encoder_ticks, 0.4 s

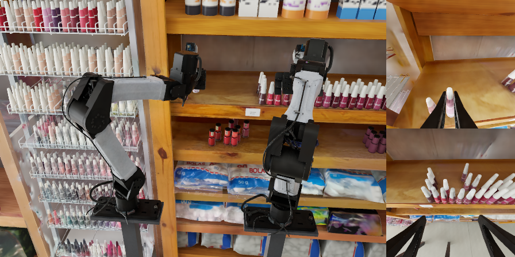R joints -17 52 65 -47 -16 -10, 278 -268 319, 85 3 -53, 2 -100 -2, 95. L joints -39 70 54 4 -33 -8, 365 56 318, 98 -9 -18, -9 -100 2, 15. Camera -695 -38 749, 85 8 -53, 9 -100 0
1850,2634,2789,1509,1863,1937,95,1608,2845,2657,2096,1676,1958,15

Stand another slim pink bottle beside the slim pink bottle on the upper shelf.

1850,2634,2789,1509,1863,1937,95,1617,2857,2608,2172,1686,1969,1
